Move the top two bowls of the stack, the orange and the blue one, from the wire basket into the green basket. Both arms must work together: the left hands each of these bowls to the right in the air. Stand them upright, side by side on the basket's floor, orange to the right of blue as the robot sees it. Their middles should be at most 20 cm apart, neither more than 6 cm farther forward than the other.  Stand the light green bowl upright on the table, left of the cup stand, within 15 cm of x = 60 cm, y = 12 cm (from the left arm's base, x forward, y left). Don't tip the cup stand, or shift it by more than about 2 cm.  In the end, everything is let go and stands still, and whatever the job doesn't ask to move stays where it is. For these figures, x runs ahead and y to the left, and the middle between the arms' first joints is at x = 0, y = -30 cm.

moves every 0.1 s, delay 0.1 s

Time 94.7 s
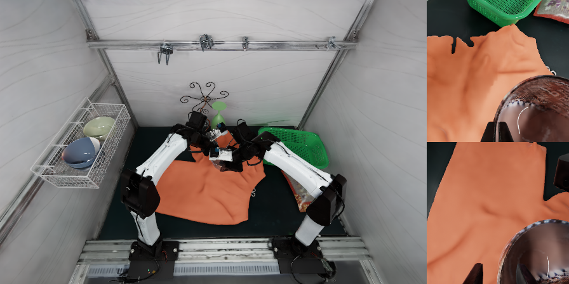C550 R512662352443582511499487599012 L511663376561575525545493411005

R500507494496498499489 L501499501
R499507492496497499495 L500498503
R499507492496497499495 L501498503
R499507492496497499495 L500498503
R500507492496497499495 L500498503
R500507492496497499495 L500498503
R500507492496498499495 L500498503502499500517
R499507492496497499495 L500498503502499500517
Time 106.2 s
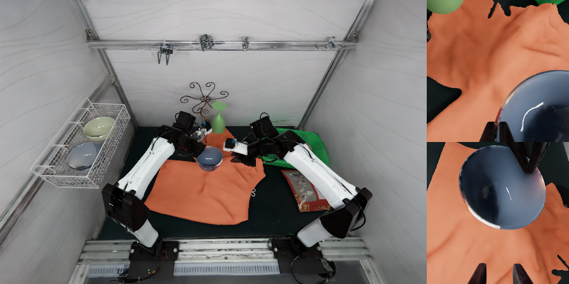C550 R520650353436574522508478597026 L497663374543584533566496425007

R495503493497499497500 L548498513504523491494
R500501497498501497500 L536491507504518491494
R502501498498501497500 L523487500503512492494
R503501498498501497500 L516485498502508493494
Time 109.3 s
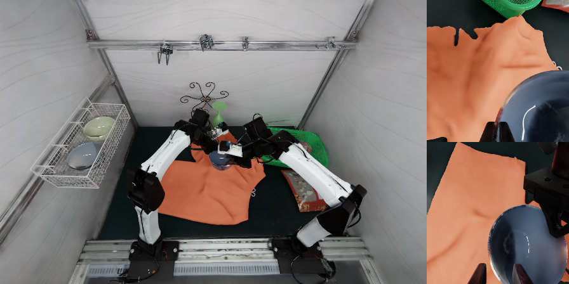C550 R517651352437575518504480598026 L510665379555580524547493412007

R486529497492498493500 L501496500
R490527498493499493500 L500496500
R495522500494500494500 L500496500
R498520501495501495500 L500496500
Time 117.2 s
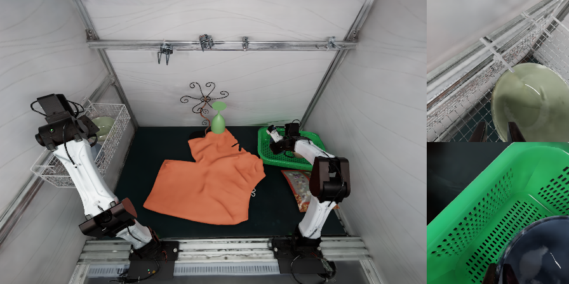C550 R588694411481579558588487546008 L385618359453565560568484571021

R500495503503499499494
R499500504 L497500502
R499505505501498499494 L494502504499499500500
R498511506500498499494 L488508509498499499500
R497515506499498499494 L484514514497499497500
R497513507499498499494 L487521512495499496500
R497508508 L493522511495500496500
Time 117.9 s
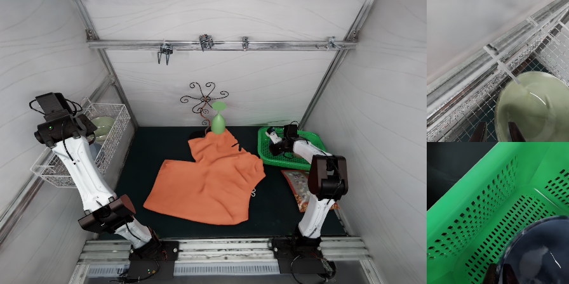C550 R588701410481582554588490546007 L381621362452567557567485573021

R497503509502498499494 L500522507495501496500
R497500510502498499494 L502524506494501495500
R498501509 L502523506494501495500
R498502508 L501519505495501496500
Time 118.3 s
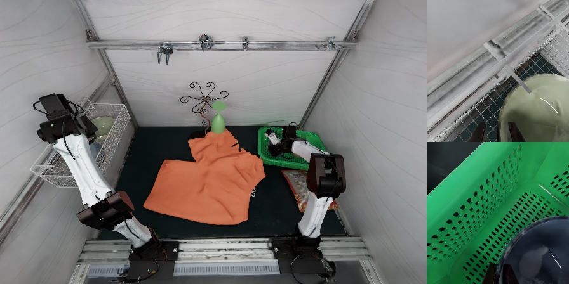C550 R588702412481582554588490547007 L380625364454570555566486573021

R498502505501498499520 L502516503496501497479
R498502504501498500520 L503513502497501497479
R498502504501498500515 L503511501497501497493
R497501502 L503511501497501497500
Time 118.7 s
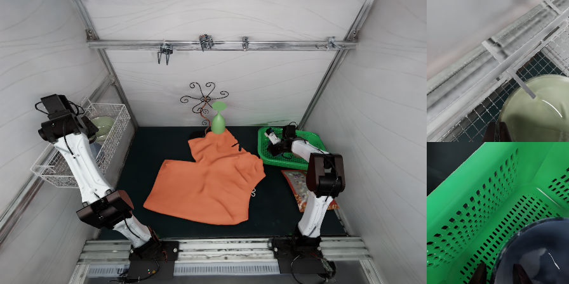C550 R588702413481582555588489547026 L379626364455571554566486573004

R496502501 L504511501497501497500
R496502501 L504511501497501497500
R497502500 L504511501497501497497
R497503500 L504511501497501497497
R497498500 L504505501498501498497
R496494500 L504499500500501499497
R496481500 L503483498504500502497
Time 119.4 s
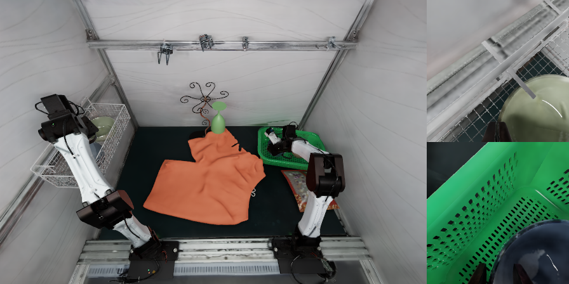C550 R588702413481581555588488546026 L379626364455571554566486573004

R497471499 L503467496508500505497
R497459494 L505447495514500509497
R497452488498498500500 L507432495518500512497
R496448471497498500500 L522436500517501511497
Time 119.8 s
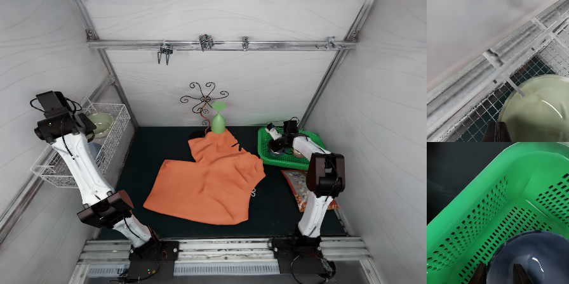C550 R588693415481581556588488546026 L380616363451563560567485572004

R497445457 L536444506514501509497
R497446447 L559469518508502504497
R497452442498498500500 L572486526504501500497
R497467444496498500500 L576497527503499499497
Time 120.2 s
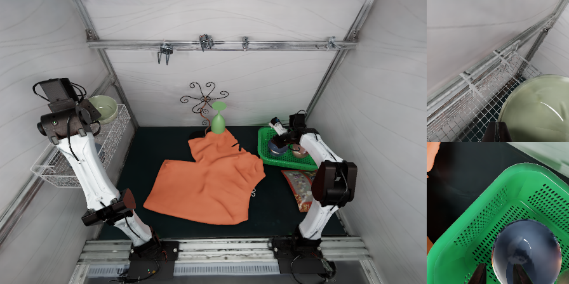C550 R588674405482579559588486546026 L398603369450552569574485565004

R498479450494498500500 L573498525504495500497
R499489462493498500500 L564501522506493500497
R499496469494498500500 L557502522507491500497
R499500477494498500500 L535521524503490497497
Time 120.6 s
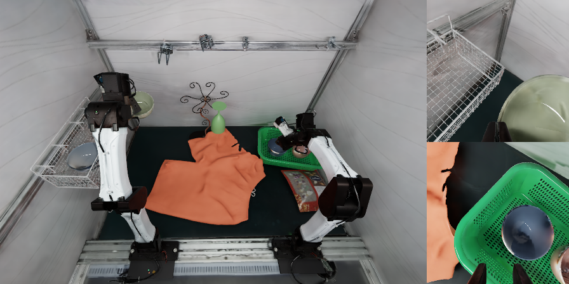C550 R588667395482580557587487547026 L425606380454553571578486561004

R498501482496498500500 L520537528499491495497
R498500486497499501500 L503557531495492492497
R498499487 L497562534497494491497
R498499488 L495561537502497491497
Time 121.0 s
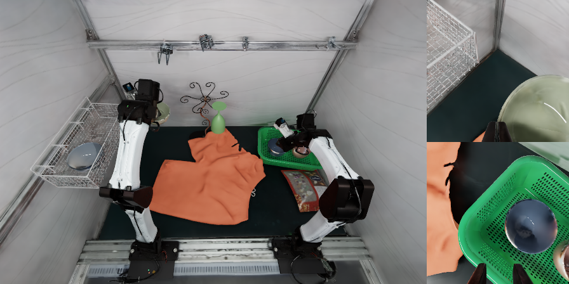C550 R588668394482581556587487547026 L431629389452565559575495566004

R498498488 L496557538508499491497
R498498488 L499550540512500492497
R498498488 L501544543514501492497
R498498488 L500541546515501493497
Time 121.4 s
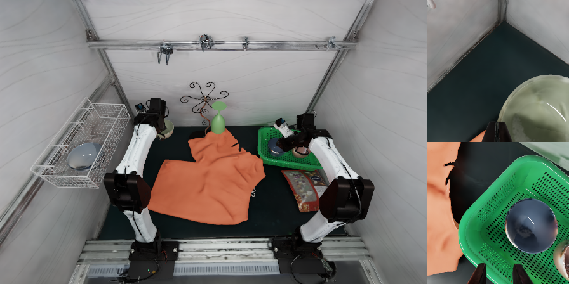C550 R588668394482581556587487547026 L429658397455572552574497567004

R498498488 L498549549513502493497
R498498488 L493557547509502494497
R498498490 L489560544506503494497
R499499494 L482550538506503495497
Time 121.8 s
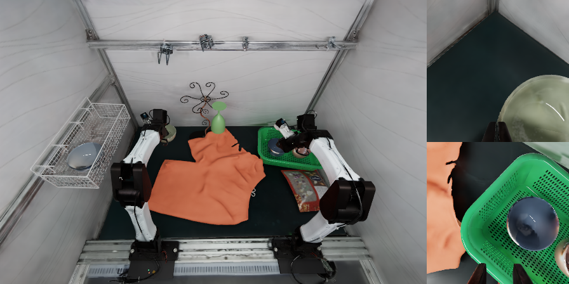C550 R587667392481581555587488547026 L426680408459574553574493567004

R499501497 L477540534506503495497
R500503499 L474531529506503496497
R500502499 L473527526506503496497
R500502500 L479522521505503497497
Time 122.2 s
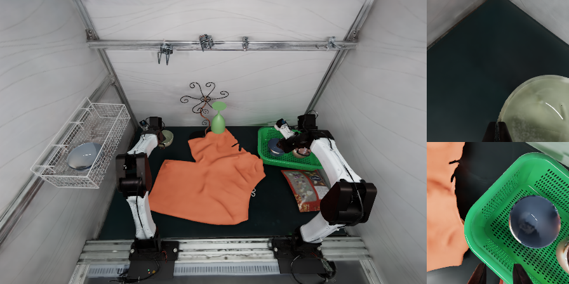C550 R587667391481582555587489548026 L415697415462576553574491567004

L483518519505504497497
L491510516505504497497
L496503514505503498497
L499496512505502498497
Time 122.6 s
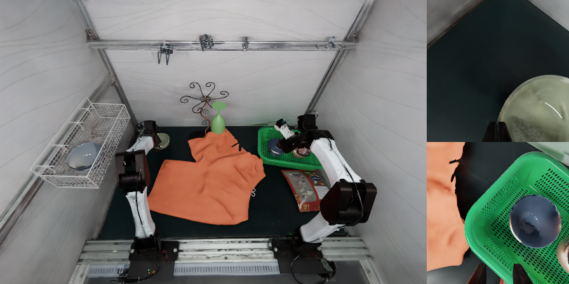C550 R587667391481582554587489548026 L411703416464577552575490566004

L502493511506502498497
L502492510506502499497
L501491510506501499497
L501492508505501499497
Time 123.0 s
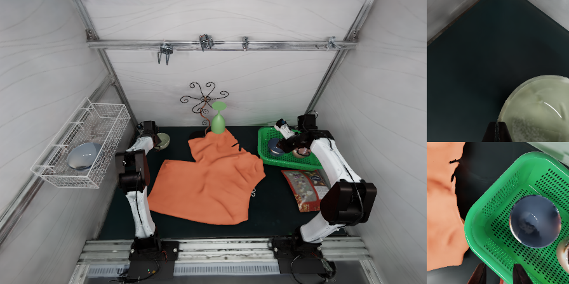C550 R587667391481582554587489548026 L411703417465577554576489565004

L501493507504500499497
L501493507504500498497
L501493507504500498497
L501493507504500499497
L501493507504500499497
L501493507504500499497
L501493507504500499497
L501493507504500499497
L501493507504500499497
L501494506504500499497
L500495505503500499497
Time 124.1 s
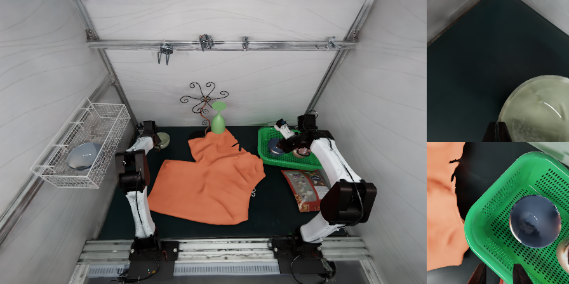C550 R587667391480582554587489548026 L411702418465576555576488564004

L500496504
L500497503
L500497503
L500497502
L500497502
L500497502
L500497502
L500497502
L500497502
L500500502
L500504502500500499497
L500509501
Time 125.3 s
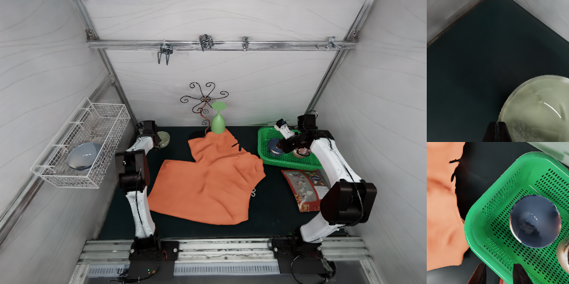C550 R587667391480582554587489548026 L411702419466575556576487564004

L500512501498500499497
L499513500
L499512499497500499497
L499509499
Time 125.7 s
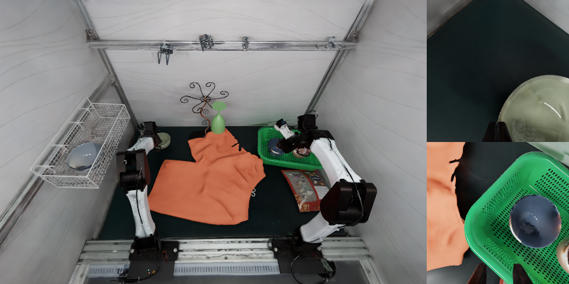C550 R587667391480582554587489548026 L411706419467577555576488564004

L499507500
L499506499
L499507499
L499507498498499500525
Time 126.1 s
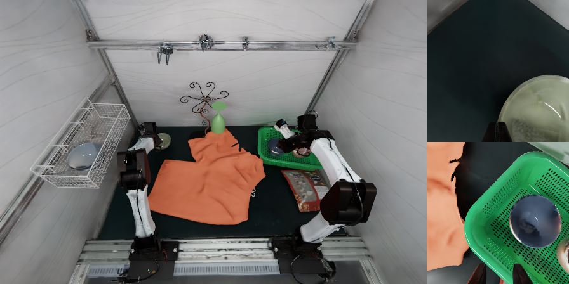C550 R587667391480582554587489548026 L411706420467577555576487564004

L499507497498499500525
L499508496497500500518
L500512493495500500500
L500513491494500500500
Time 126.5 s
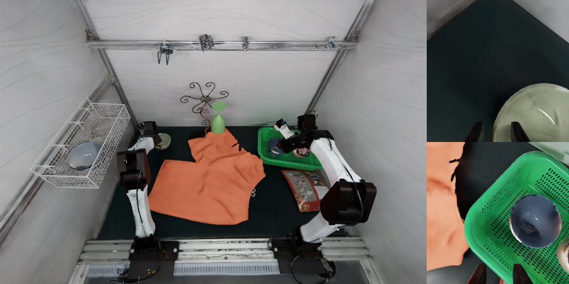C550 R587667391480582554587489548026 L411705421466575557576485564027

L500514491494500500500
L500510491495500500500
L500506491496500501500
L500492491498500502500
L500479491501500504500
L503463487504500506500
L505448484507499508500
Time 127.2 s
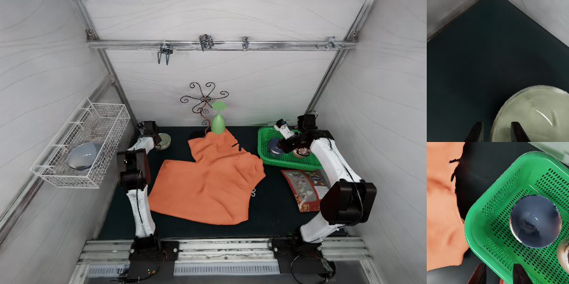C550 R587667391480582554587489548026 L411702422466573559576484563027

L514446471508499509500
L525453462508500510500
L529469458504500509500
L525478462503499508500
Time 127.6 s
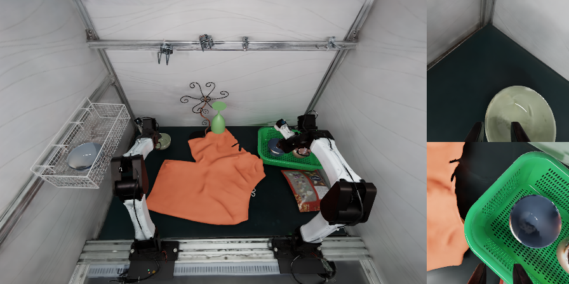C550 R587667391480582554587489548026 L417684414462562568577481561027

L514486471501498506500
L507494475500497505500
L502499482498497504500
L500504485497498503500
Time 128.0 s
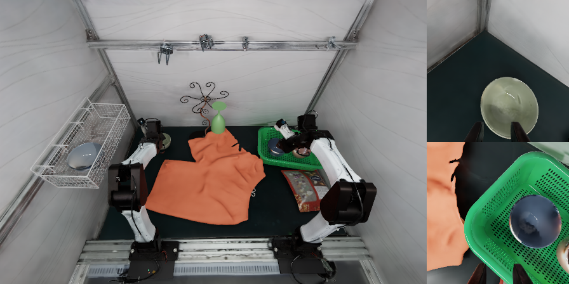C550 R587667391480582554587489548026 L421679410459557571578481560027

L500506487496498503500
L500506487496499502500
L501507486496499502500
L501507487496499502500
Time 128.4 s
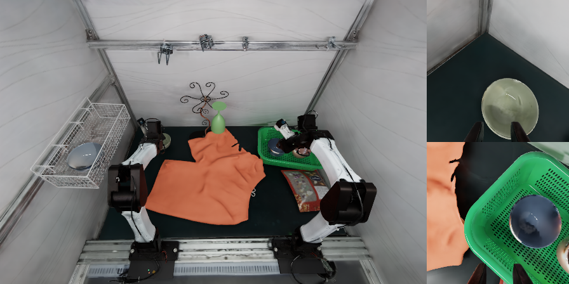C550 R587667391480582554587489548026 L421679410459557571578481560027

L501507486496499502500
L501506487496499502500
L501506487495499502500
L501506487495499502500
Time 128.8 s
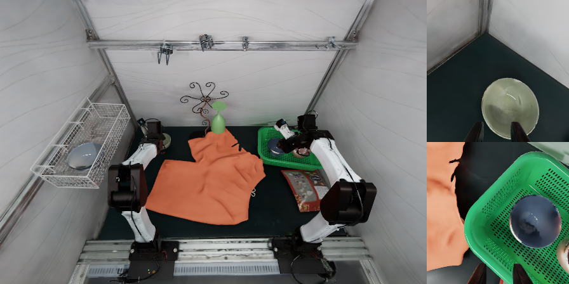C550 R587667391480582554587489548026 L421679410459557571578481560027

L501505487496499502500
L501506487495499502500
L501506487495499502500
L501506487495499502500
L501506487495499502500
L501505487495499502500
L501506487496499502500
L500506490496500501500
L500506492497500501500
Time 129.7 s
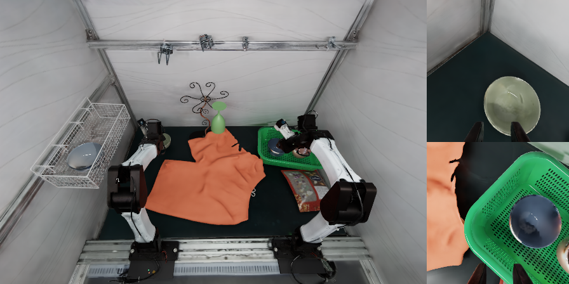C550 R587667391480582554587489548026 L421679408458557570577482561027

L500505494497500501500
L500505494497500501500
L500505494497500501500
L500505494497500501500
L500505494497500501500
L500504494
L500502496
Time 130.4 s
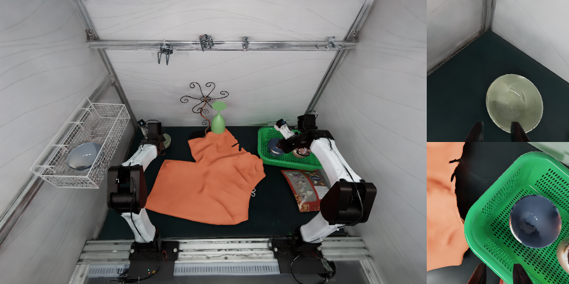C550 R587667391480582554587489548026 L421680407457558569577484561027

L500501498
hold
hold
hold
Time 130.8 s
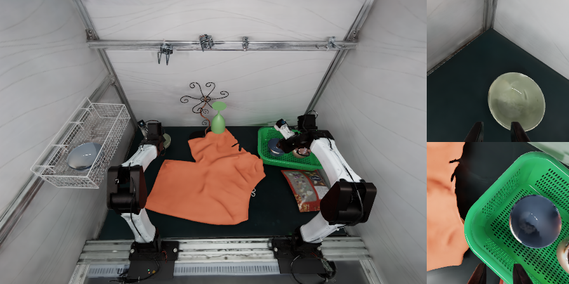C550 R587667391480582554587489548026 L421680407457559569577484562027

hold
hold
hold
hold
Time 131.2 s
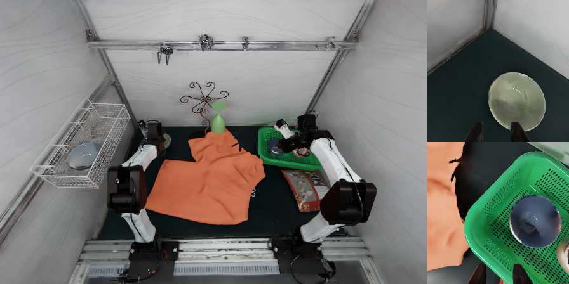C550 R587667391480582554587489548026 L421680407457559569577484562027

hold
hold
hold
hold
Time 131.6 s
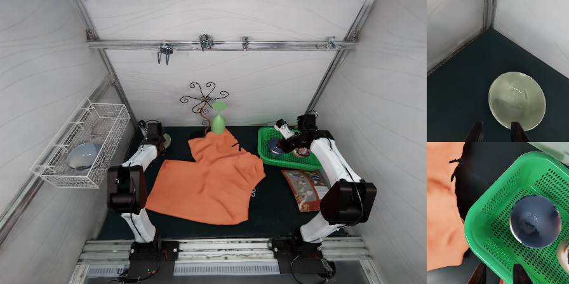C550 R587667391480582554587489548026 L421680407457559569577485561027

hold
hold
hold
hold
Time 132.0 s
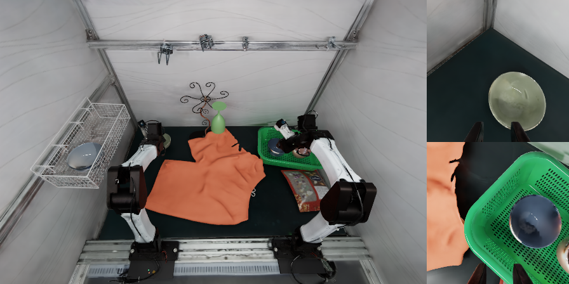C550 R587667391480582554587489548026 L421680407457559569577485561027

done
